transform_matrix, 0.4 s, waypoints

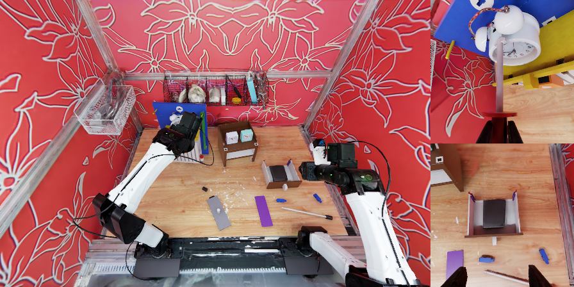R 228 -309 268, 64 0 -77, 0 -100 0, 59. L 360 237 335, 74 41 -54, -12 -70 -70, 13. Camera -153 63 862, 66 0 -75, -1 -100 -1
right matrix: 0.769 0.003 0.640 0.228 0.001 -1.000 0.003 -0.309 0.640 -0.002 -0.769 0.268; gripper: 0.059
left matrix: 0.667 -0.121 0.735 0.360 -0.579 -0.704 0.410 0.237 0.468 -0.700 -0.540 0.335; gripper: 0.013

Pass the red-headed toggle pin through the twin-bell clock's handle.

right matrix: 0.770 0.003 0.638 0.228 0.001 -1.000 0.004 -0.308 0.638 -0.002 -0.770 0.268
left matrix: 0.667 -0.069 0.742 0.360 -0.561 -0.702 0.439 0.246 0.490 -0.709 -0.507 0.347; gripper: 0.000
